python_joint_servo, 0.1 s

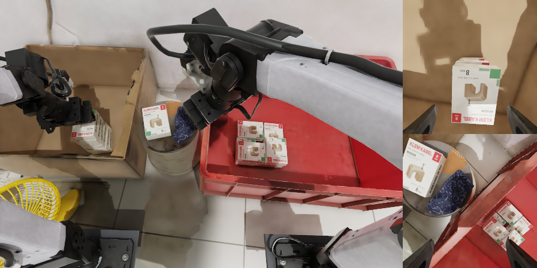R joints 39 103 85 -55 1 -1, 313 -6 295, 24 19 -95, 64 -77 1, 84. L joints 19 104 59 -32 3 8, 342 373 178, 25 4 -97, 19 -98 1, 83. Camera 46 6 730, 43 1 -90, 3 -100 0
right.servo_j([0.683, 1.790, 1.480, -0.954, 0.011, -0.013])
right.gripper.move(0.084)
left.servo_j([0.339, 1.816, 1.036, -0.551, 0.048, 0.138])
left.gripper.move(0.083)

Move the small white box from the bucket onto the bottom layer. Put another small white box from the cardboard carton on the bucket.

right.servo_j([0.763, 1.913, 1.649, -0.996, 0.072, 0.218])
left.gripper.move(0.084)
